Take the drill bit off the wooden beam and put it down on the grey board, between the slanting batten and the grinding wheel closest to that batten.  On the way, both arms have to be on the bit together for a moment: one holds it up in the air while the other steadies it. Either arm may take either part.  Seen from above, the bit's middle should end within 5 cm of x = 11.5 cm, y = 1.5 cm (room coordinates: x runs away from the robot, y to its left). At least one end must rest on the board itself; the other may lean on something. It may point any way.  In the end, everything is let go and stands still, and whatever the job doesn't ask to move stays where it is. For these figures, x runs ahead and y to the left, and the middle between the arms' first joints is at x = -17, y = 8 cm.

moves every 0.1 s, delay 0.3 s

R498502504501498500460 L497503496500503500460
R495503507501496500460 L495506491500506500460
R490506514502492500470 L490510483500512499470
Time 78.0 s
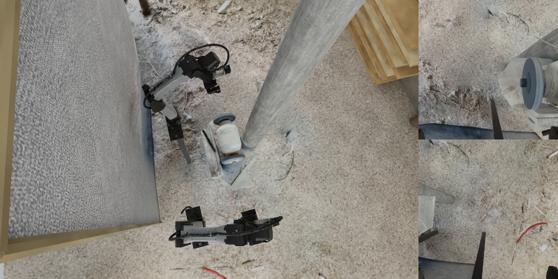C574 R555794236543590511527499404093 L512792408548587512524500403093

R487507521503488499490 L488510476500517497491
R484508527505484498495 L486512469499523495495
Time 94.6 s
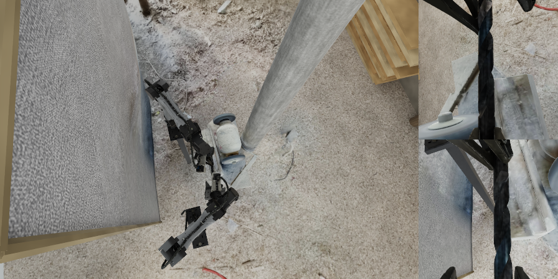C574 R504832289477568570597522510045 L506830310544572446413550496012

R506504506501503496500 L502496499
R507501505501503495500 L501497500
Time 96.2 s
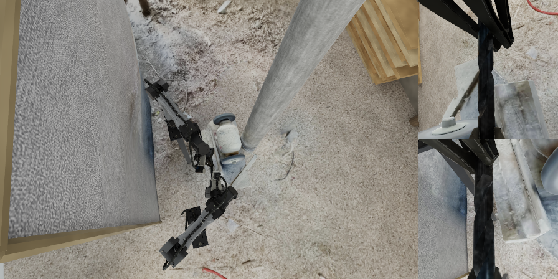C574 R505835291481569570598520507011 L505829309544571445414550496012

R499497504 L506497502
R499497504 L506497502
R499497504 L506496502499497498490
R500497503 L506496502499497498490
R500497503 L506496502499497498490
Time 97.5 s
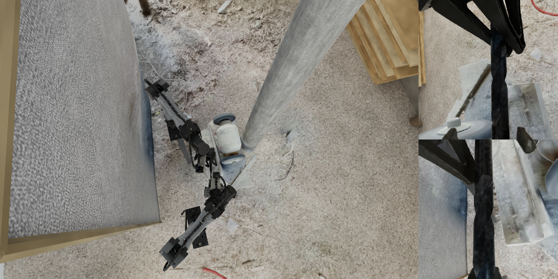C574 R504835292480568571598519509011 L507827308547568444415553494046

R503500499 L498505505503499502500
R503500499 L495501510503500502500
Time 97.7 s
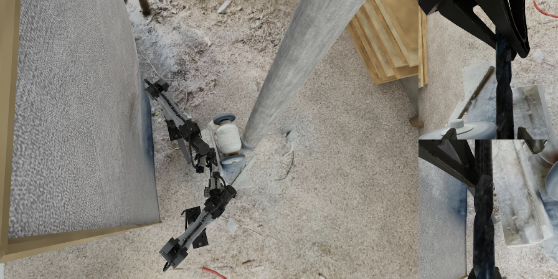C574 R504834292481568571598519509011 L507826308547568443416553494046

R503500499 L491495514503500502500
R506500495498504501490 L486487524503500503500
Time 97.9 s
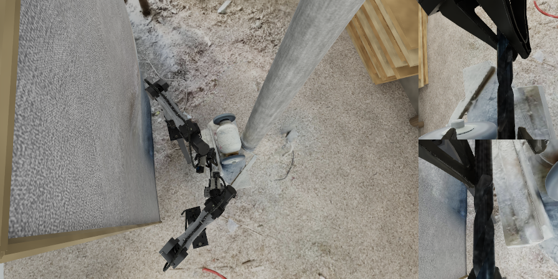C574 R504834292481568571598519509011 L507826308547567443416553493046

R508500490497507502490 L482481532504500503500
R506501490497507502490 L485488529504500504500
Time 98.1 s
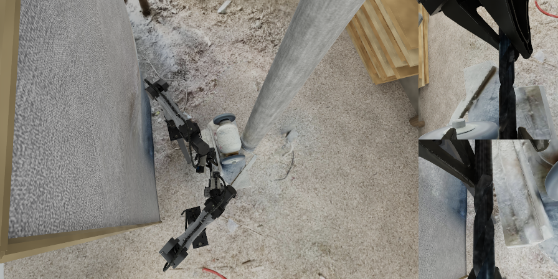C574 R504834292481568571598519509011 L507824309548566443416554492046

R508501486495510503490 L485491533506500505500
R510503483493512505490 L485497536508501506500
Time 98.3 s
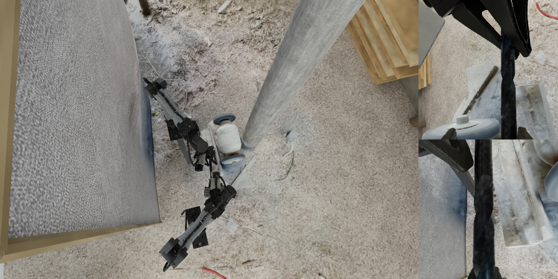C574 R504834292481568571598519508011 L506820311549565442417555491046

R512505481492513506490 L484498537508502507500
R514507479491516506490 L484493539507504506500
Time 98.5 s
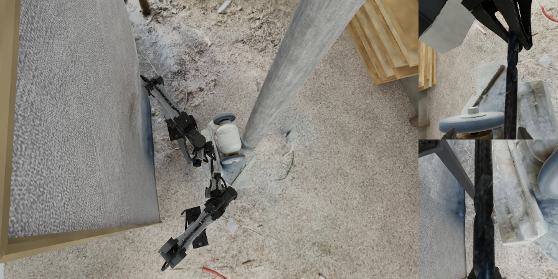C574 R505833291484567572598519505011 L505814314552563441418556488046

R516507478490518506490 L483492539507505507500
R516506480490518505490 L484496536507505508500
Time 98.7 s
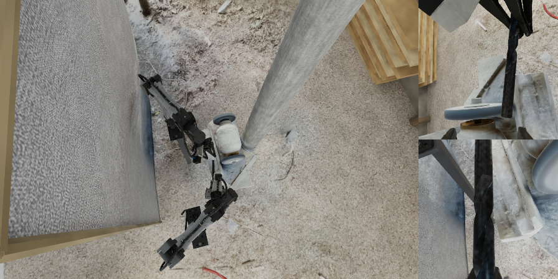C574 R507834288486568571598522499011 L505811320553563443418556487046

R520509480489521505490 L483499532507506508500
R523511481488523506490 L483502530507507508500
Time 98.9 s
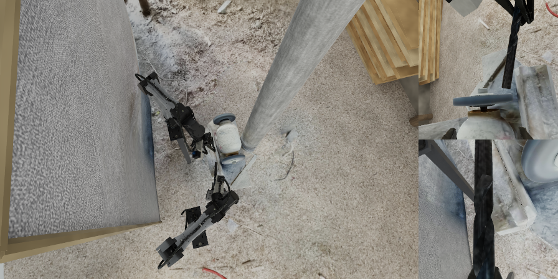C574 R509835286489570571597524491011 L505807325554563444419557486046

R528514483488527506490 L483509521507507508500
R530517486487528506490 L483512511506507508500
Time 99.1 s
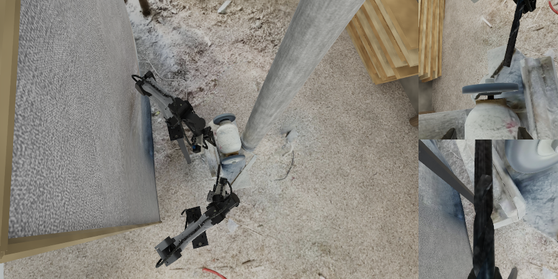C574 R511836284493572569595526483011 L505803330554563444419557486046

R533522492487529505490 L483516503505507508500
R536525496488530504490 L485516502504505508500
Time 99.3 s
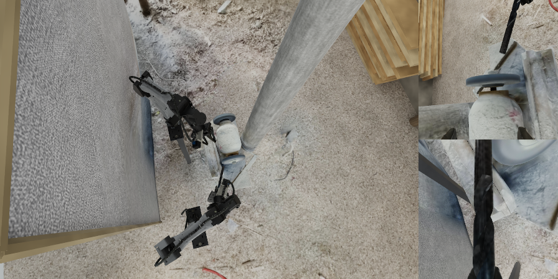C574 R515837281498575566592528471011 L505801335555563445419557486046

R535532502488530503490 L487514502503505507500
R532536508489529502490 L488514502503504507500
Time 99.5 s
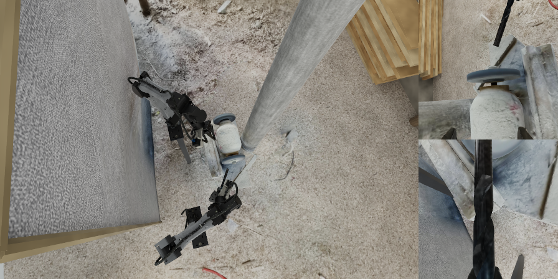C574 R518839280503578562586530459011 L504801335553565445419557488046

R528530508492524500490 L488513502503504507500
R523529512495519497490 L488513502503504507500
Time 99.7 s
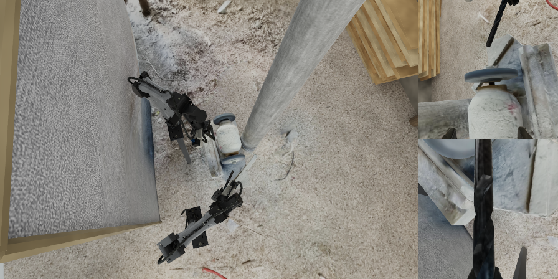C574 R522844280507582557579530447011 L504801335553565445418557489046

R519529517497515495490 L488513502503504507500
R514531521498511495490 L488513502503504507500
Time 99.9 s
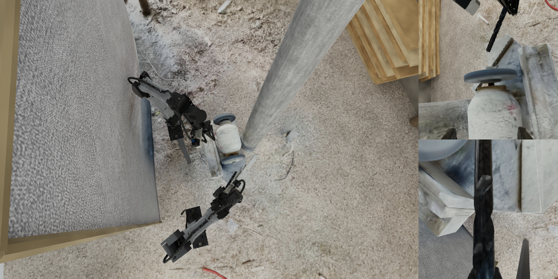C574 R524851282509585551573530438011 L504801335552565445418556489046

R513525517499509495490 L488513502503504507500
R517518516500508494490 L489513502503504506500
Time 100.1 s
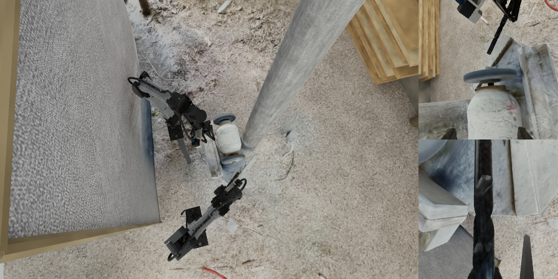C574 R525855285512586549569529434011 L504802335552565445418556489046

R520512516501507493490 L489513502503504506500
R518512515500506493490 L489513502504504506500
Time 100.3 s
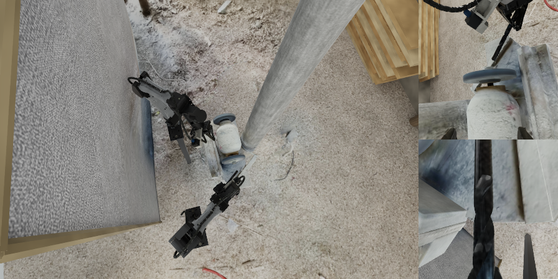C574 R524862287511587547568528432011 L504802335552565444418556489046

R516511512499506494490 L489513502503504506500
R515509510499505494490 L489513502503503506500
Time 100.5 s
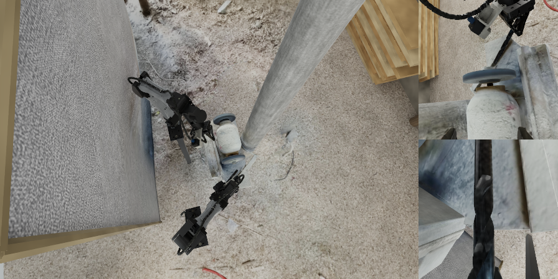C574 R525864290512587548567528431011 L504802335552565444418556489046

R514507507499505495490 L489513502503503506500
R514506506499505495490 L489513502503503506500
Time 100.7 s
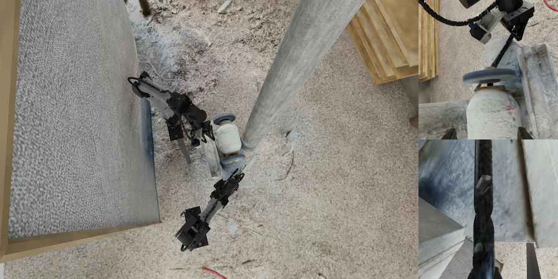C574 R525866292513587548567528431011 L504802335552565444418556489046

R514504506499504495490 L490513503503503506500
R514505506499504495490 L490513503503503507500
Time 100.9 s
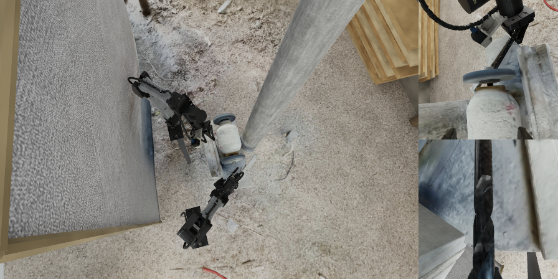C574 R526867293514587548566528431011 L504802335552565444418556489046

R515505506499504495490 L490513503503503507500
R514503505499504495490 L489513502503503506500
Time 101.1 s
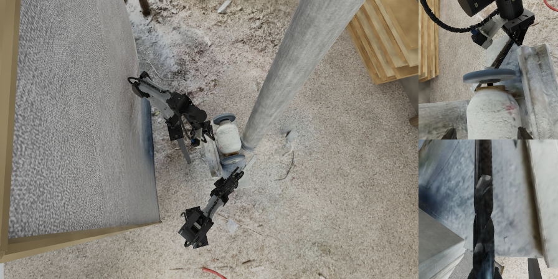C574 R526868294514586548566528431011 L503802335552565444418556489046

R514500504499504495490 L489513502503503506500
R513498503499504495490 L489513502503503506500
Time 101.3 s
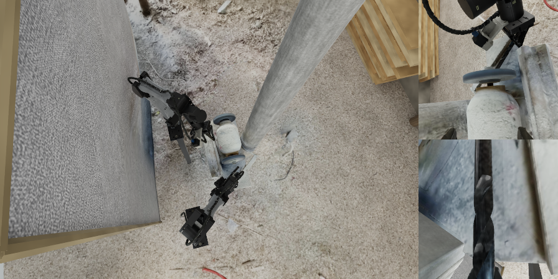C574 R526869295514586548566528430011 L503802335552565444418556489046

R513498502499504495490 L490513503503503506500
R513498502498503495490 L490513503503503507500
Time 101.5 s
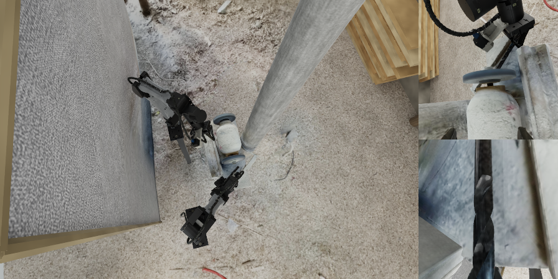C574 R526870295514586548566528430011 L503802335552565444418556489046

R513498501498503495490 L490513503503503507500
R513498501498503495490 L489513502503503506500
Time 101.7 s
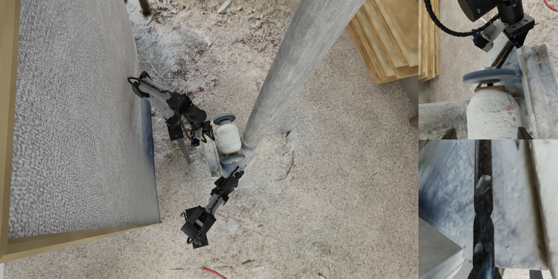C574 R527870296514586549566528430011 L503802335552565444418556489046

R512498501498503496490 L489513502503503506500
R512498501498503496490 L489513502504503507500
R512498501498503496490 L490513503504503507500
R512498501498503495490 L490513503503503506500
R512498501498503496490 L490513503503503506500
R511499501498503496490 L490514502503503506500
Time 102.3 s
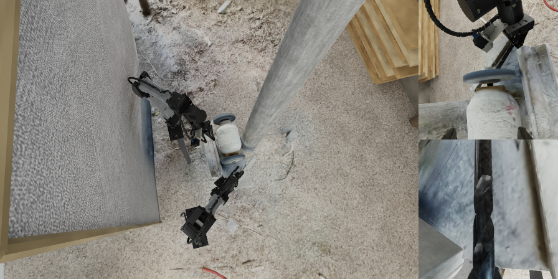C574 R527870296515586549566528430011 L503801335552565444418556489046

R509499501499503497490 L490514502503503506500
R509500500499503497490 L490514502503503506500
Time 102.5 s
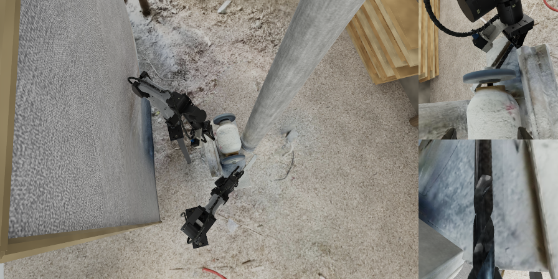C574 R527870296516586548566527430011 L503801335552565444418556489046

R508499500499502497490 L490514503503503506500
R508499500499502497490 L490514503503503506500
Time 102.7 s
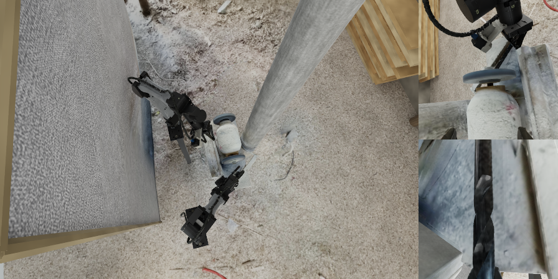C574 R528870296516586548566527430011 L503801335552565444418556489046

R508499500499502497490 L490514503504503506500
R508500500499503497490 L490514502504503507500
R508499500499503497490 L490514502504503507500
R508499500499502497490 L491514503504503507500
R507499501499502498490 L491514503503503506500
R506499501 L491514502503503506500
R506499501 L490514502503503506500
